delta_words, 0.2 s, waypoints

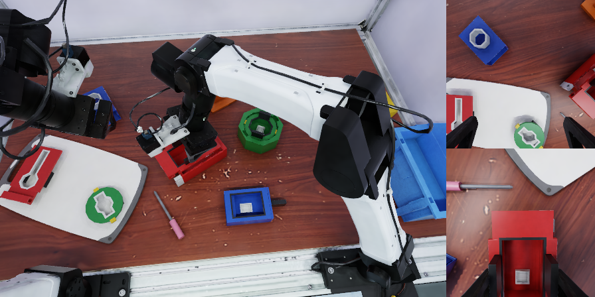R -85 527 264, -28 94 -20, -58 0 81, 63. L -265 430 275, 4 92 38, 99 3 -17, 94. Camera 617, 0 90 44, 100 0 0

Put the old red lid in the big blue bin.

R right 2 up 11 away 4 cw 1 close 10 L right 0 tipaway 0 open 1
